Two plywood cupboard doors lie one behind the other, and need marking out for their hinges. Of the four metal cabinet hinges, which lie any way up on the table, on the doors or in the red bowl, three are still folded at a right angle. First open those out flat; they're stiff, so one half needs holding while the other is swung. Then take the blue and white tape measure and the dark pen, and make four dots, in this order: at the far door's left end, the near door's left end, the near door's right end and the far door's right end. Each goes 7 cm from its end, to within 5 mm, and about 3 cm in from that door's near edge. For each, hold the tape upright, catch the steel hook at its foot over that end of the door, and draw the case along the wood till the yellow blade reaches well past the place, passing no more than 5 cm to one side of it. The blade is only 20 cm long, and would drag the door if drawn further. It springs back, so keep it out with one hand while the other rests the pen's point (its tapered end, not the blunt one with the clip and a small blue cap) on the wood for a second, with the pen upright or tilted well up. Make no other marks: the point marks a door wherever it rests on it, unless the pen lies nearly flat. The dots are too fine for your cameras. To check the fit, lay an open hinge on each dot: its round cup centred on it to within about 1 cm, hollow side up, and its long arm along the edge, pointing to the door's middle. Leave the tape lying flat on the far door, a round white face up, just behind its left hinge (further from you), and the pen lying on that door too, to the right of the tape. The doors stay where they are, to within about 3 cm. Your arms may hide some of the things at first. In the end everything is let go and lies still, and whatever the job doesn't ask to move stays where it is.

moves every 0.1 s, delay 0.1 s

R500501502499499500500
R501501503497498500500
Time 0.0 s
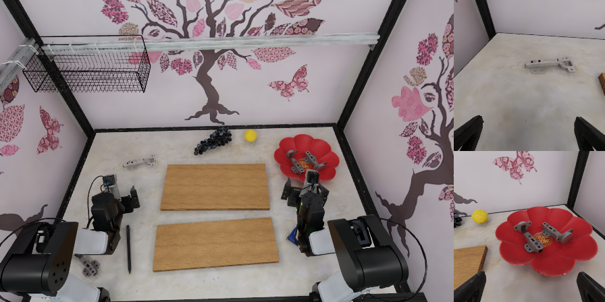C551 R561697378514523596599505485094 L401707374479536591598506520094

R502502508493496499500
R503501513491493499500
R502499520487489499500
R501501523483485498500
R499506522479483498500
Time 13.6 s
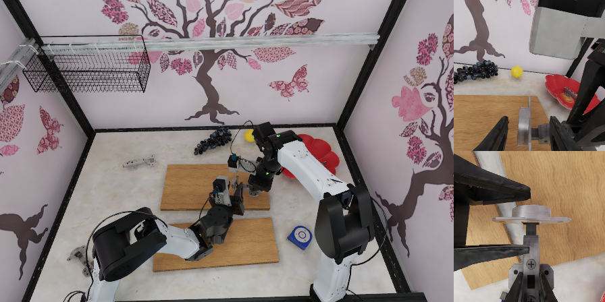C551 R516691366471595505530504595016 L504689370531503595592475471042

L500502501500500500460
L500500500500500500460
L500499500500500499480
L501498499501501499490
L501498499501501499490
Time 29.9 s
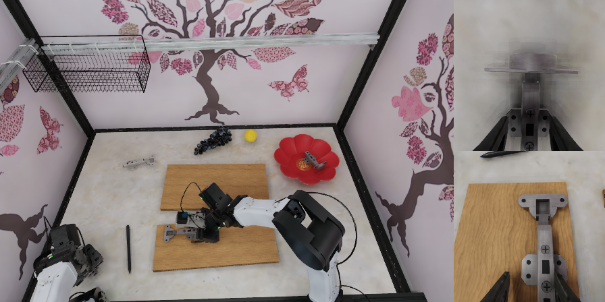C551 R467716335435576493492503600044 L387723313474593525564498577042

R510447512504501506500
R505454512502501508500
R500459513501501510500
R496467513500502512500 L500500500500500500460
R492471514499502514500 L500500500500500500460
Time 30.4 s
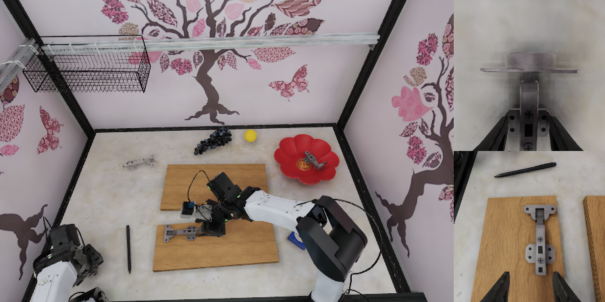C551 R471705336432573492494505600044 L387723313475594525565497576042

R490472515499503516500 L500499500500500500480
R489473515500504517500 L500499500500500500485
R489475515500504517500 L500491500500500500485
R489474515500504518500 L500484500500500500485
R489472517500504519500 L503469501
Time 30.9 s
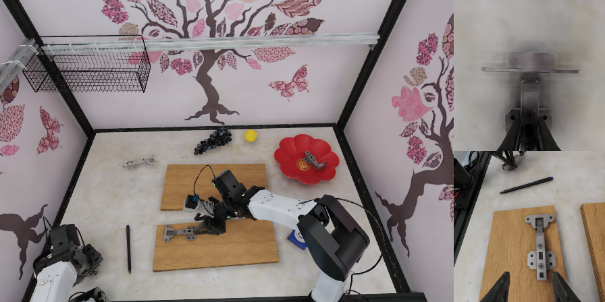C551 R471701337424564488496514599044 L387723313476594524565497576016

R489472517500505519500 L504457503500501500490
R489472517501504518500 L514454506499505499490
R489473516501504517500 L525459504496508498490
R490474516502504515500 L526473498494507497490
R492477515502504514500 L529481496492507497490
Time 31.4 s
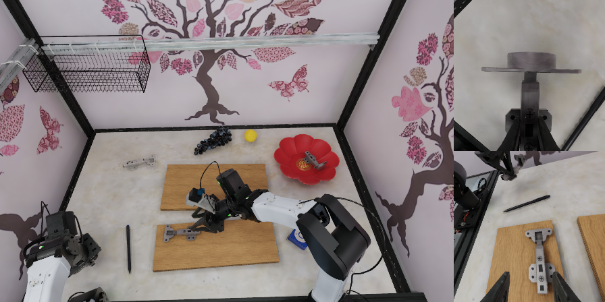C551 R468697338415551488498521598044 L392708317479594528571495570016

R493478515502504514500 L532484497492508497490
R494480516503504513500 L533485501492509498490
R494480516503504513500 L534483504494509498490
R493480516503504513500 L534483505494508498490
R493481516502504513500 L537482505494509498490
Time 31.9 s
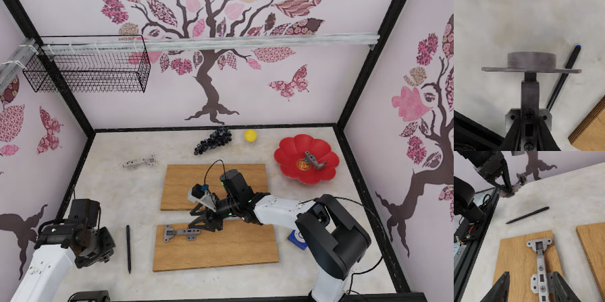C551 R467695339410542488499525597044 L404704318488597522581497558016

R494482516501504513500 L538482506494510498490
R494484517501504512500 L539482506495510497490
R494486516501504512500 L540482505494511496490
R494485516501504512500 L541481505494511496490
R495485515501504513500 L541482505494512496490
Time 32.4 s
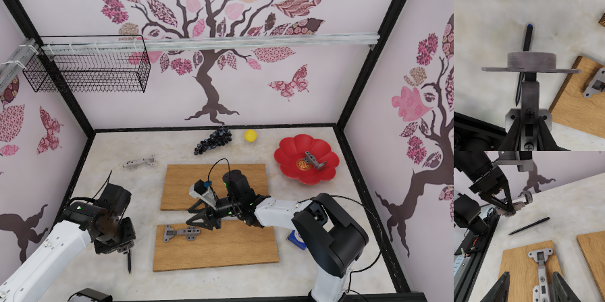C551 R466692340406532489499531595044 L422698324496599516592497539016

R496484516501505513500 L541483504493513496490
R496484516502505513500 L541483504493513496490
R495483516502505513500 L540483503493513497490
R496482516503505512500 L537484502494513497490
R497484515504504510500 L523488498495509498490
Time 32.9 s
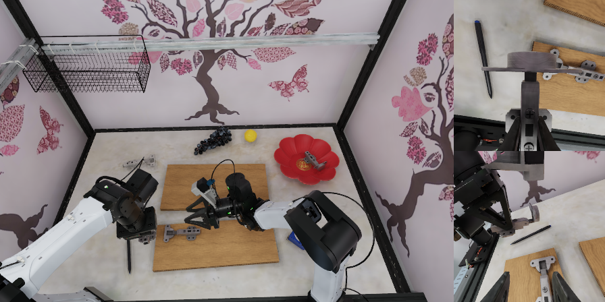C551 R465691341403523490498536593044 L437693328503599510597495523016

R498484514504504509500 L518489497495508499490
R498486514504504508500 L516490496495507499490
R499488513504504508500 L518490497495508500490
R499490513504504507500 L517491497496508499490
R500491513504504507500 L513492496496507500490
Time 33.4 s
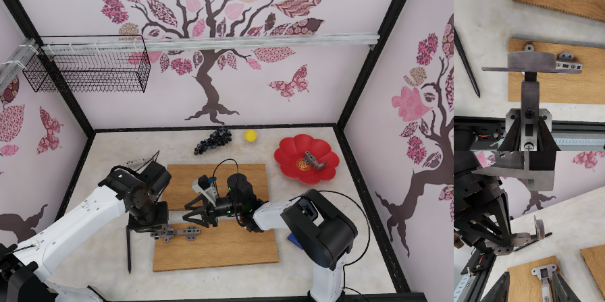C551 R464688342402516491497538592044 L447690331508600505599492512015

R500490513504504506500 L510492496497505500490
R500490512504504506500 L509492495497505500490
R500491512505504506500 L509493495497505500490
R500492512505504506500 L509493496497505500490
R500492512505504505500 L508493496497505500490
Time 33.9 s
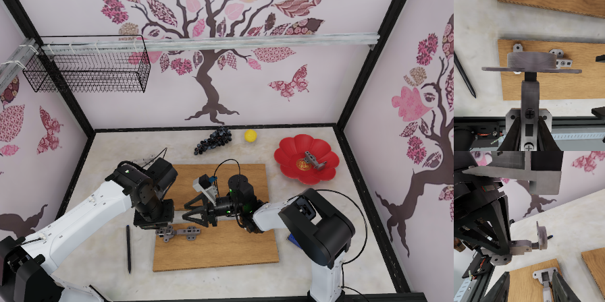C551 R463687343401513491497539592044 L451688331509600503599491507015

R500492511504504504500 L506494495497504501490
R500492508504504503500 L503495494498503501490
R499495506503503502500 L501496494
R499498504 L501496494
R500500503 L501496494
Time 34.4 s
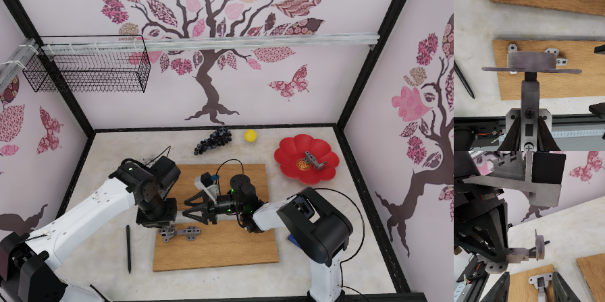C551 R463685345401509494497536593044 L453688332509600502599490505015

R500501502 L501496494
L500496495
L500497497
L499499498
hold
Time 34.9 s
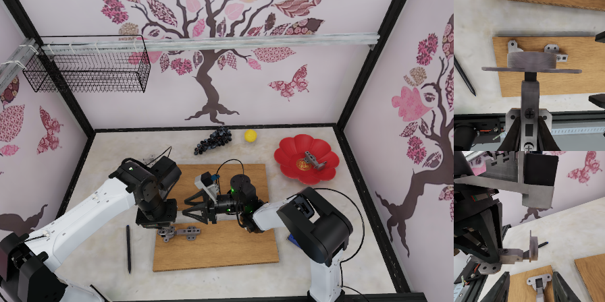C551 R463685345401508495498535594044 L453687331509600501600491504015

hold
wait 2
R498500500
R497500501
R492499501
R487497502501499501500
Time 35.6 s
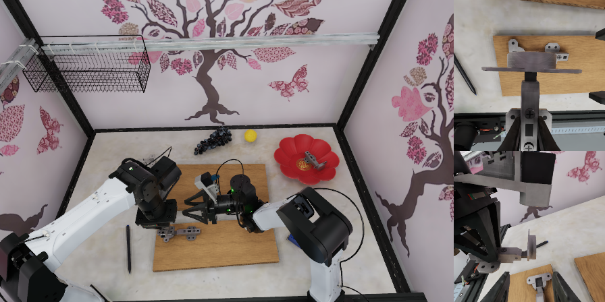C551 R463686345401509495498536593044 L453687330508600500600492504015

R481495502
R477496500
R474496497
R474498496
R478498497
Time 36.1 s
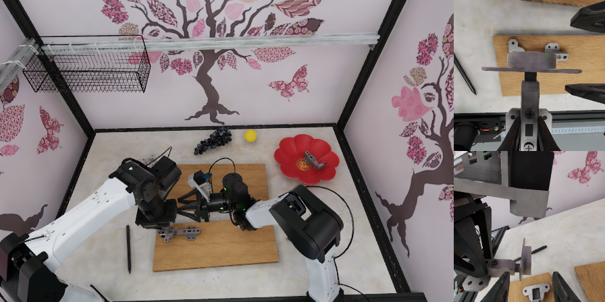C551 R457686347401508495498535594044 L453687330508600500600492504015

R482498497
R488498498
R492497498
R494497498
R495497497
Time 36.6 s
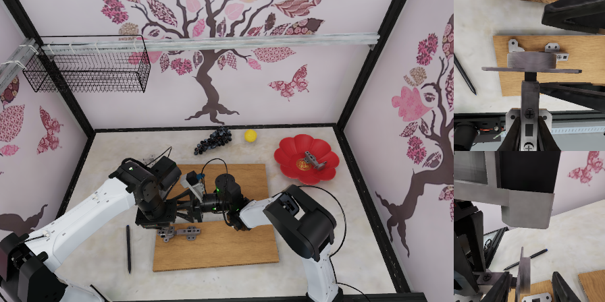C551 R453686347401509495499535594044 L453687330508600500600492504015

R495497497
R495497497
R495497497
R497498498
R499499499500500500460
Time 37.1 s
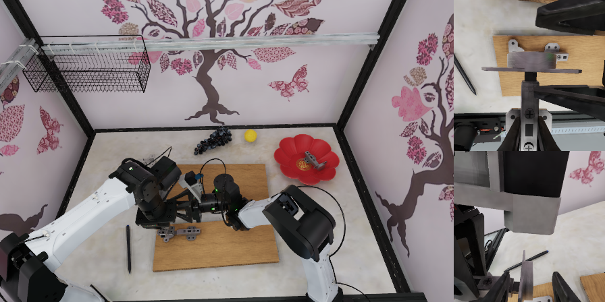C551 R452685346400508495498535594044 L453687330508600500600492504015

R500500500500500500460
R500500500500500500476
R501501501500500500490
R501501501500500500490
R501501501500500500490
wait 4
R500501501499500499490 L501501499501500500490
R500501501498500499490 L501501499502500500490
R500502501494501499490 L501503499506499500490
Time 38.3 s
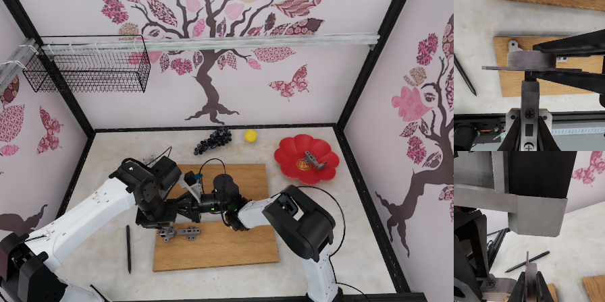C551 R451685346401508494497536593011 L453687331508600501600492504015

R500501502490501499490 L501503499509499500490
R500500503486501500490 L501504499514499500490
R500501504483502500490 L501504500516499501490
R500501503481502500490 L501504501518499501490
R500500504480502500490 L501504502518499501490
